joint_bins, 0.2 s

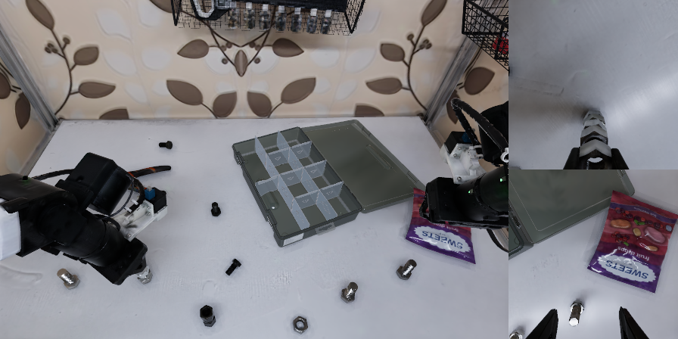R joints -8 74 58 -50 1 0, 296 -345 142, 40 -6 -91, -14 -99 0, 50. L joints -24 81 51 -47 2 11, 253 188 73, 19 -13 -97, -57 -82 0, 23. Camera 10 -13 571, 68 -2 -74, -3 -100 0

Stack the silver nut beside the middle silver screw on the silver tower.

128 128 128 128 128 128 134 128 128 128 128 128 128 31
